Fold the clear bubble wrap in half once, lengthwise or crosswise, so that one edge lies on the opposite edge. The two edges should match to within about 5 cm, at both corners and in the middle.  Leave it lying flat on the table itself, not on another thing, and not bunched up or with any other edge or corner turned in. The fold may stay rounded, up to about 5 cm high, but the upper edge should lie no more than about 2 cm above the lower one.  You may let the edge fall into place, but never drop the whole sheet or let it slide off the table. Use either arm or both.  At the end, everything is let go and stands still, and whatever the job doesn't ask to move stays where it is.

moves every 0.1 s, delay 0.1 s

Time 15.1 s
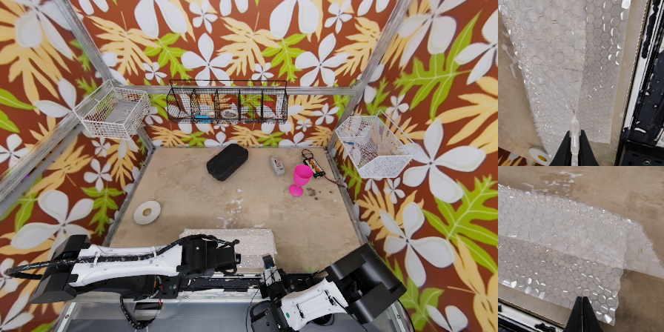C551 R513681279470559574593502536000 L464674283490594531496531405008

R513477491503497494500 L508507500515494491492
R512483498502500495500 L509505503513494491492
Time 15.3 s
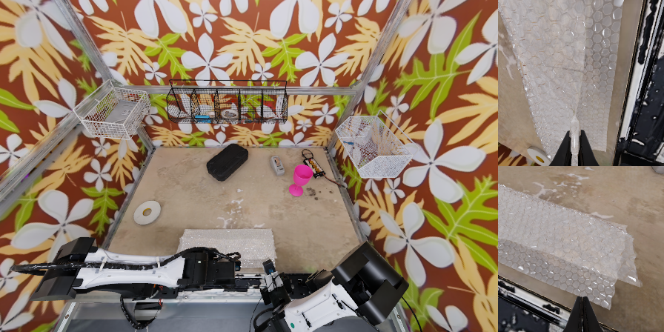C551 R513678276468560573591499541000 L464678280490592537496537407008

R509488501502502496500 L509504504512494492492
R505490499 L507506504511495493492
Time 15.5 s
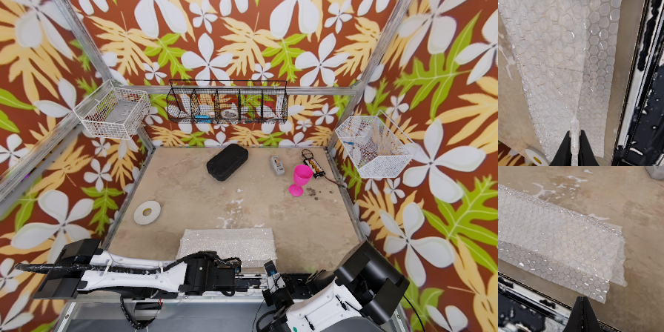C551 R515677275469560574591496541000 L465680280491591541499541409008

R502491498 L506506503510497494492
R502492498 L506502504509497494492
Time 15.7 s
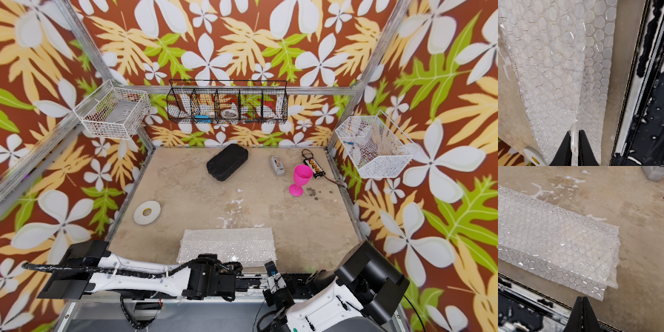C551 R515676275470560574591496540000 L465683279491590543499544410008

R502493499 L507500504508497494492
R501493498 L507499504507498494492
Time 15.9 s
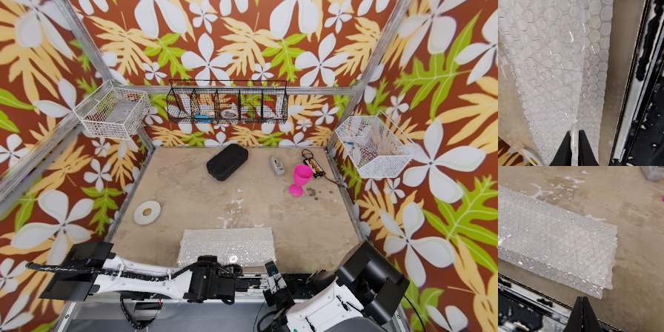C551 R516676275470560575592496540000 L465685278491589545500545411008

R501493498 L506499504507498494492
R501493498500499499500 L505500504507498495492
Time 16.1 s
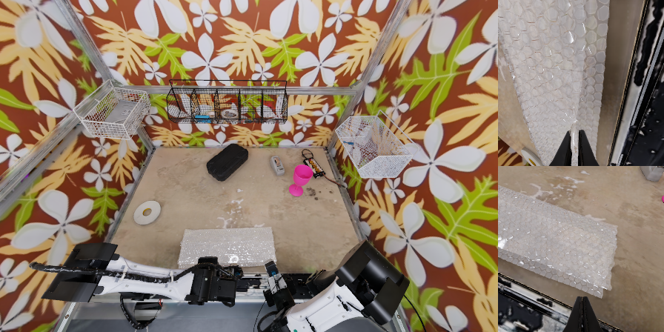C551 R516675275470560575592496540000 L465687278491588546501546411008

R501493498 L505498504507498495492
R501493499 L505495505506498495492
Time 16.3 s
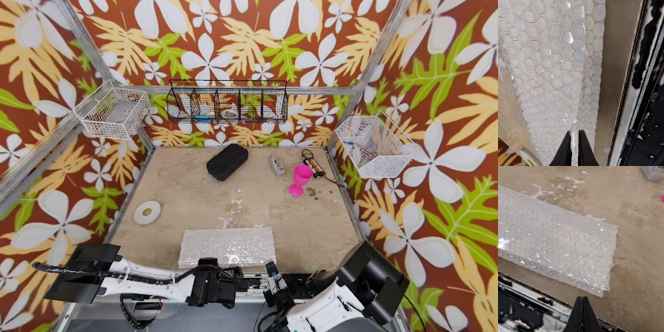C551 R516675275470560574591495540000 L465688278492588547501547412008

R501493499 L505492506506499495492
R500494499 L505491506505499495492
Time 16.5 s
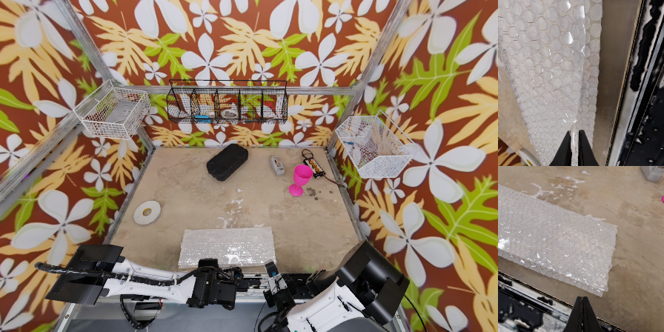C551 R516675275470560574591495540000 L465689278492587548501548412008

R500494499 L504491506505499496492
R500495499 L504491506505499496492
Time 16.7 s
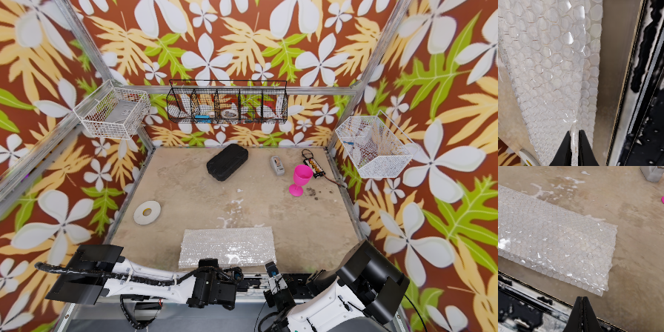C551 R516675275470560574591495541000 L465689278492587548502548413008

R500496500 L504492505504499496492
R501498500 L504493503503499497492
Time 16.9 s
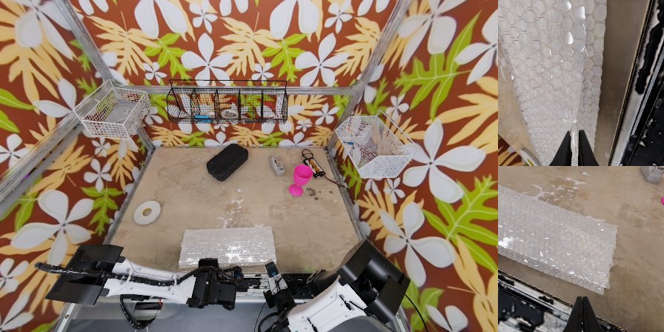C551 R516674274470560574591495541000 L465688278492586550502550414008

L503494502
L502496500
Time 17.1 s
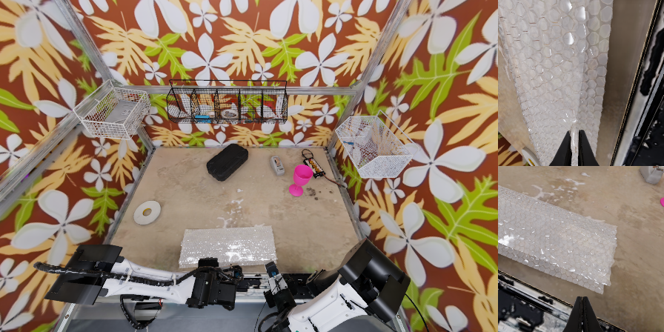C551 R516674274470560574591494541000 L466687279493586551503552414008

L502497500
L502498499
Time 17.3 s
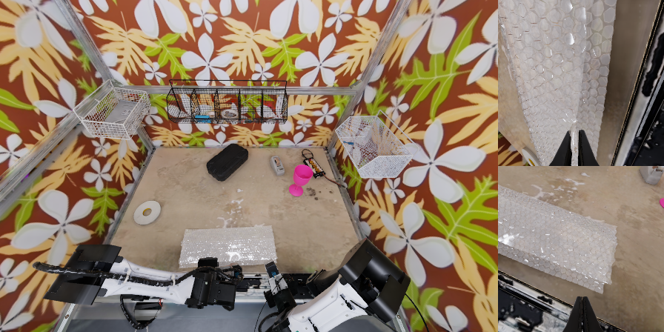C551 R516674274470560574591494541000 L466687279494585552504552415008

hold
hold
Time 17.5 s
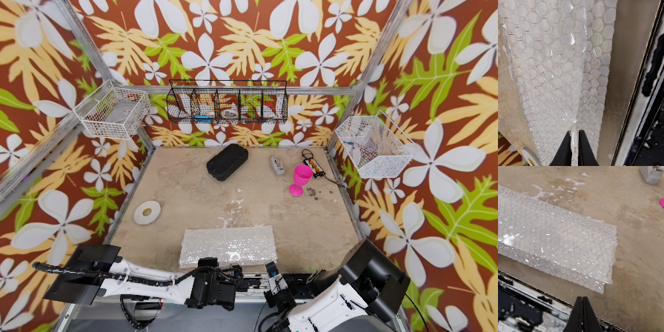C551 R516674274470560574591494541000 L466687279494585552504552415008

hold
hold
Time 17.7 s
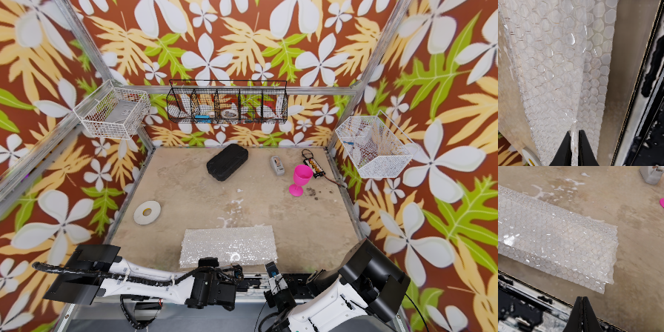C551 R516674274470560574591494541000 L466686279494585552504552415008

hold
hold
L499501500499500500532
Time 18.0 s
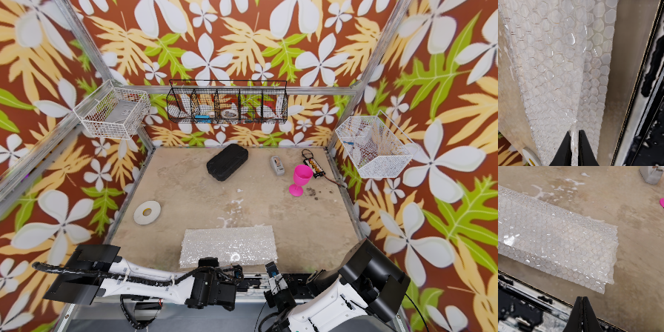C551 R516674274470560574591494541000 L466686279494585552504552415008

L499501500499500500532
L499501500499500500523
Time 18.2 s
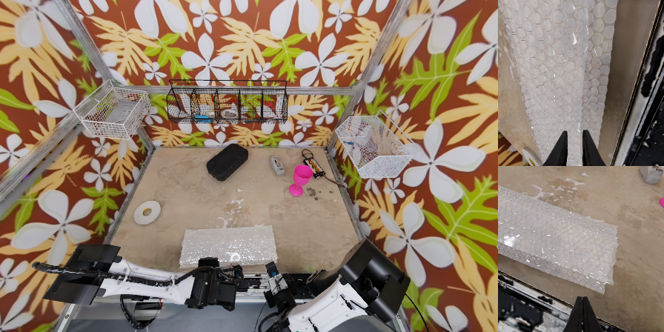C551 R516674274470560574591494541000 L466686279494585552504552415027

hold
hold
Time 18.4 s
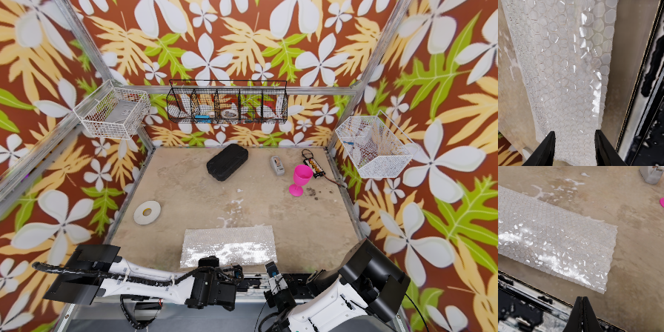C551 R516674274470560574591494541000 L466686279494585552504552415039

hold
L500488499496501500500
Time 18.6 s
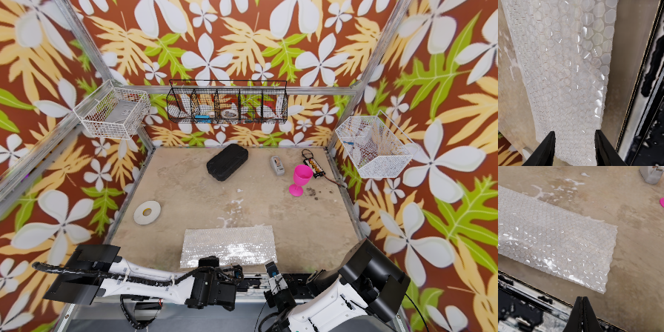C551 R516674274470560574591494541000 L466686279494585552504552415039

L500476498493501500500
L500458498487501500500
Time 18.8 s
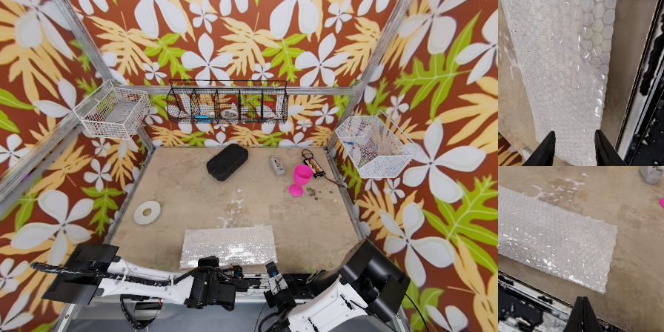C551 R516674274470560574591494541000 L467685279495586551504551414039

L499447498482501501500
L494445497479502503500
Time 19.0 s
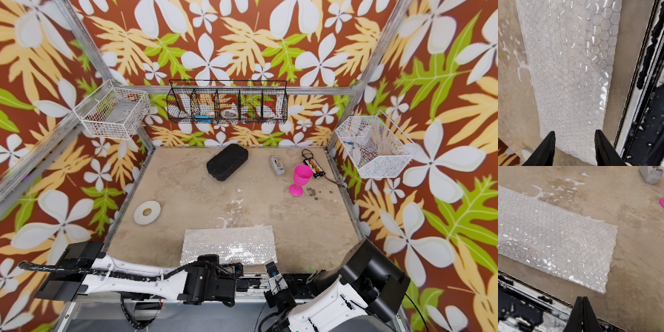C551 R516674274470560574591494541000 L468677279498589546507546411039

L490449495477503506500
L487470493482504508500
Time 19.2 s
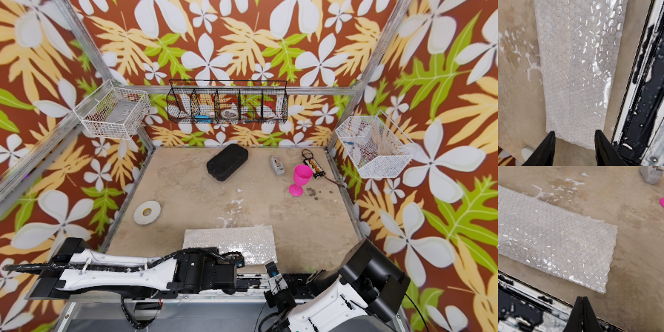C551 R516674274470560574591495541000 L470666280501593537510537408039

L487489492488505508500
L488502491493505507500
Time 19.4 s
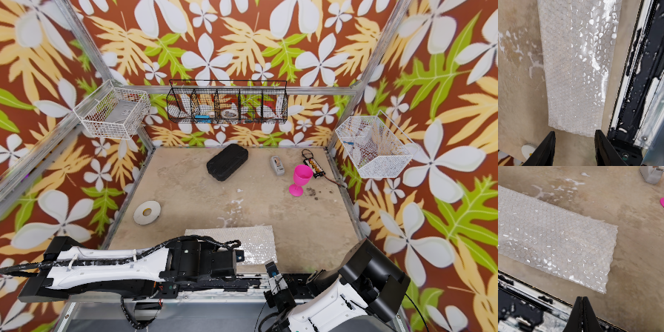C551 R516674274470560574591495541000 L469660280500595530509530405039

L492503494495503505500
L496503497497502503500
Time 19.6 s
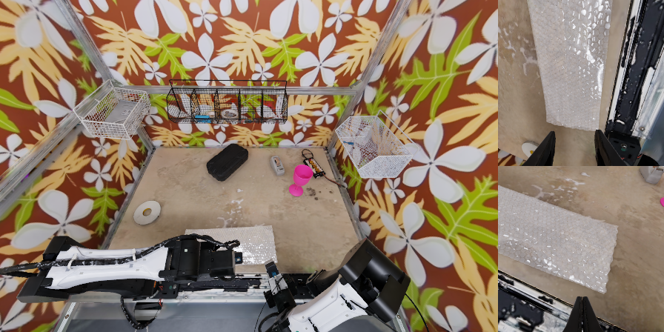C551 R516674274470560574591495541000 L468661279497596527506527404039

L497502498
L499502499
